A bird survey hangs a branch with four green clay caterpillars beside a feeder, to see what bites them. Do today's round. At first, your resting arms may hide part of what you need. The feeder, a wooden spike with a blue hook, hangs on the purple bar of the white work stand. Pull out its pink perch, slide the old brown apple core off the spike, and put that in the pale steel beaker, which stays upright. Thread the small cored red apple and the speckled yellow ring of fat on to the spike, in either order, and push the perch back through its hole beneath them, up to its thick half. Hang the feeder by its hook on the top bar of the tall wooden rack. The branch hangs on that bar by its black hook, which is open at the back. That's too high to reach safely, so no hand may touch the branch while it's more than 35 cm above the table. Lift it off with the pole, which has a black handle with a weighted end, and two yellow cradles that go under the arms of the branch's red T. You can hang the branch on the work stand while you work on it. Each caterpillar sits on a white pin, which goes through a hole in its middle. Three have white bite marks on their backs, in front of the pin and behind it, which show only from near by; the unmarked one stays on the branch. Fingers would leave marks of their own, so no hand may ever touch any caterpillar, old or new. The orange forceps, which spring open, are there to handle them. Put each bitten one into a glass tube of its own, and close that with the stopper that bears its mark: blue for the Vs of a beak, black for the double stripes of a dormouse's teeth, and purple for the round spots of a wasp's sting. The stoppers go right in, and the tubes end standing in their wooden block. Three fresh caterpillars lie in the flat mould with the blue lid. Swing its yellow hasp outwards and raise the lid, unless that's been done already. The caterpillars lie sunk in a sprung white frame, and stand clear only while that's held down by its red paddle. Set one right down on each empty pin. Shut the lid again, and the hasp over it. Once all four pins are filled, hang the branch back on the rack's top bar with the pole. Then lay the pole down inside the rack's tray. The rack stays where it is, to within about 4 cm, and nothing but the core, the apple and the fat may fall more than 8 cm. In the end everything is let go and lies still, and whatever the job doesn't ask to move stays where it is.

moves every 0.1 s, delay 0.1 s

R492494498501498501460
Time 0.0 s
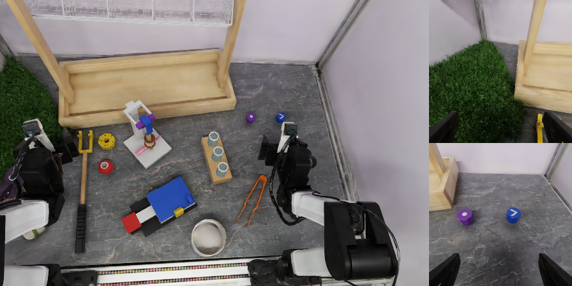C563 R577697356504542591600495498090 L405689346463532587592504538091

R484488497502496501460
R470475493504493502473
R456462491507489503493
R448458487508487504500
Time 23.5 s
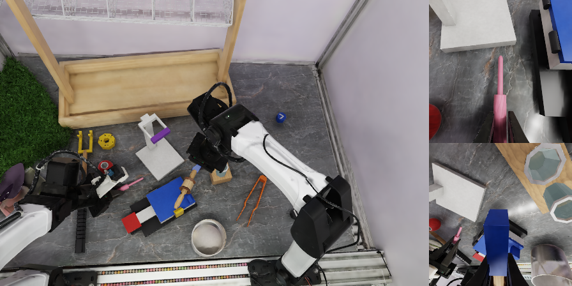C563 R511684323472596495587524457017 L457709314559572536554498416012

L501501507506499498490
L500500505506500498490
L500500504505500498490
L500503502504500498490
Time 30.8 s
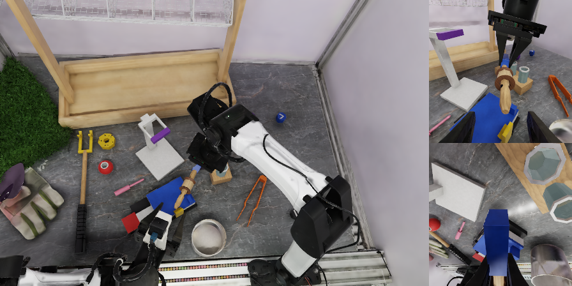C563 R511684323472596495587524457017 L496680296537516591593501462055

L523498523501506497500
L521496515501506496500
L517495511501506497500
L513496510501504497500
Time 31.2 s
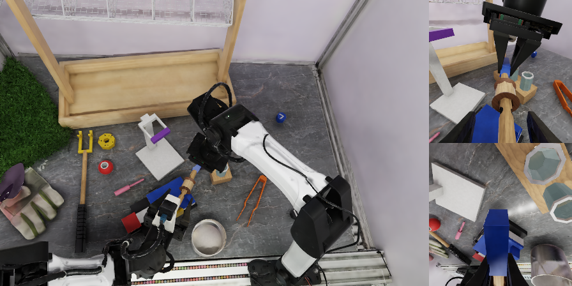C563 R511684323472596495587524457017 L500681304539516591592500460055

L510498511500502498500
L509499508
L507499506
L505499506
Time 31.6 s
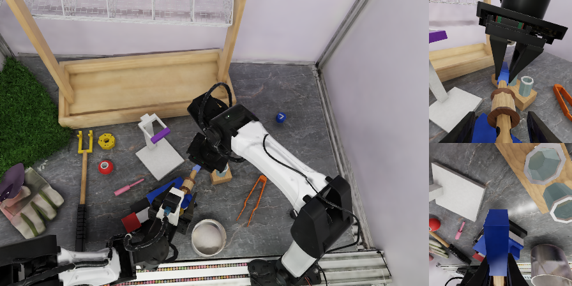C563 R511684323472596495587524457017 L503681307540515590592499460055

L504500507
L504500508501500499500
L505499507
L504499504
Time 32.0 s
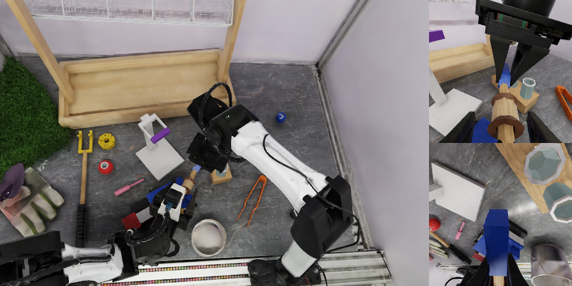C563 R511684323472596495587524457017 L503682310540516591592500460055

L503497502
L503496500
L502497500
L502498500
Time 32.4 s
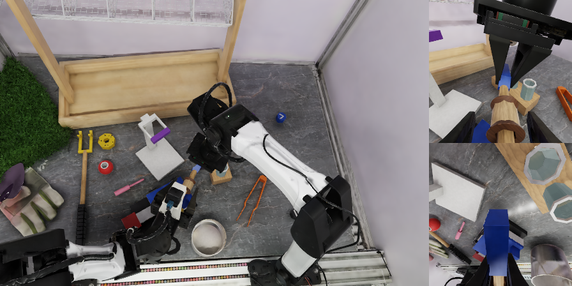C563 R511684323472596495587524457017 L504682311540515591592500460055

L502498500
L502498500500500500495
L501499500500500500495
L500500500500500500494
L499501499500500501494
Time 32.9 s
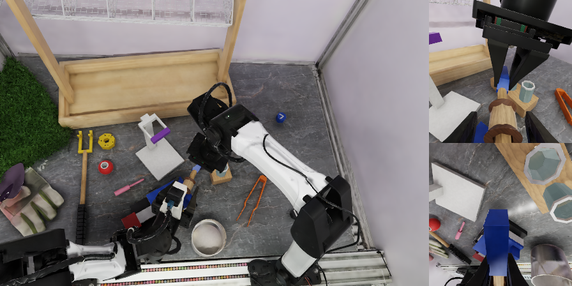C563 R511684323472596495587524457017 L504681311540514591592499460050

L499501499500500501494
L499501499500500501494
L499501499500500501494
L500501499500500500494
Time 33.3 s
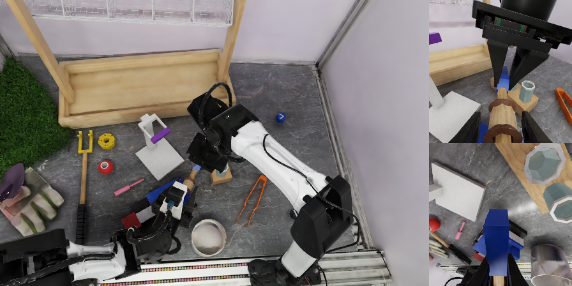C563 R511684323472596495587524457017 L504681311540514591592499460041

L499501499500500500494
L499501500499500500494
L499501500499500500494
L499501500500500500494
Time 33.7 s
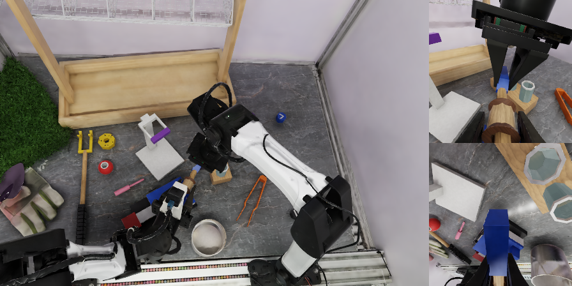C563 R511684323472596495587524457017 L504681311540514590591499459033

L499501500500500500494
L499501500500499500495
L499501500500499500495
L499501500500499500507
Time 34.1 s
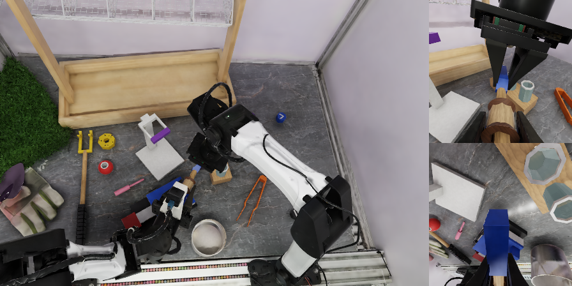C563 R511685323472596495587524457017 L504681311541514590591499459032

L498501501
hold
hold
L495499492
L491498483
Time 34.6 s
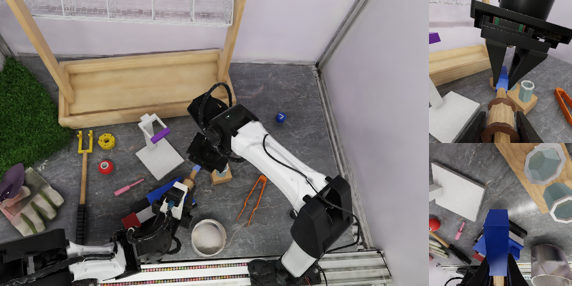C563 R511685323472596495587524457017 L504681311540514590591499459032

L486497474
L483495468
R501498501 L482495467
R500498501 L481495467498499500500
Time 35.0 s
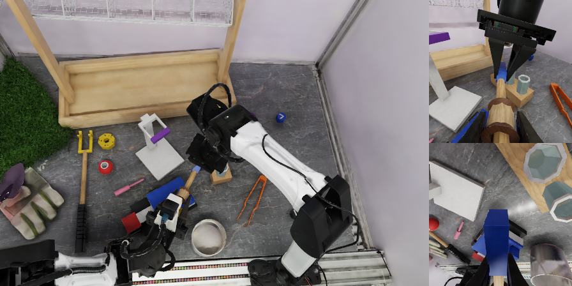C563 R511685323472596495588523458017 L501680301541514590591499459032

R500498501 L481496468
R500498502 L480496469
R500498502 L481498471496498504500
R499498502 L481500474492499506500
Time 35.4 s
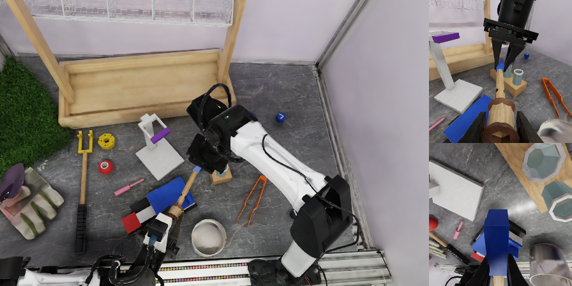C563 R511685323473596494588523458017 L497678291542514590591497458032

R499498501 L480501479487499510500
L480503482483499513500
L482509485480499517500
L483515485477501521500
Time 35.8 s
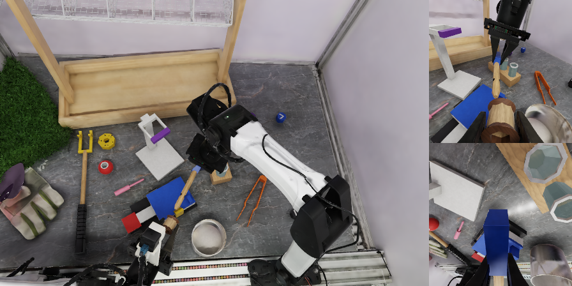C563 R511685323472596495588523458017 L494673283542527587591493458032

L487516486475501522500
L490515487474501521500
L496516488474502520500
L500515490474502520500
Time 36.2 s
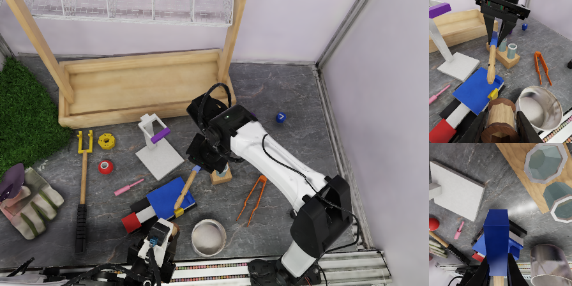C563 R511685323472596495588523458017 L496674280539549578591495458032

L507511490474503519500
L514508489474504518500
L520506489474504517500
L524506490474504517500
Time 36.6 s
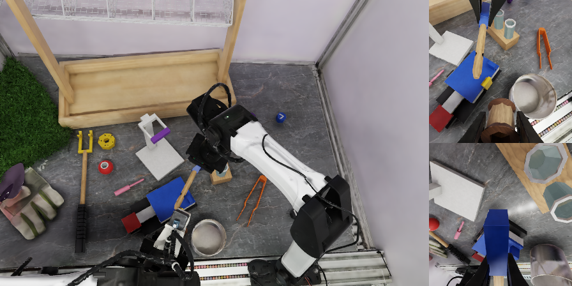C563 R511685323472596495588523458017 L503675279530573561591498458032

L528505492475505516500
L528504493476505515500
L520504492480505513500
L513509492483505512500
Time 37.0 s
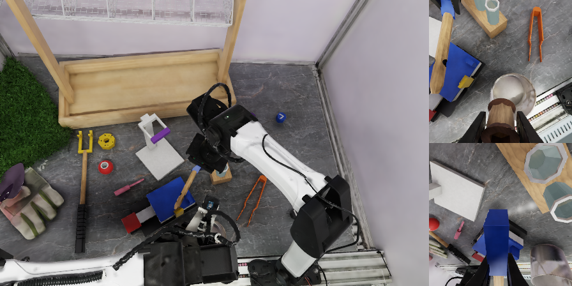C563 R511685323472596495588523458017 L516676280523587543591497458032

L506513491487504510500
L504515493489503509500
L504513495491503508500
L502506496493502505500
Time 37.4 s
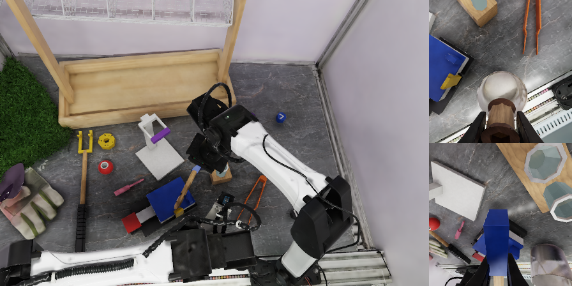C563 R511684323472596495588524458017 L520680279518593533590498456032

L499504497495502504500
L497504497496502503500
L497507498497501503500
L497509498497501503500
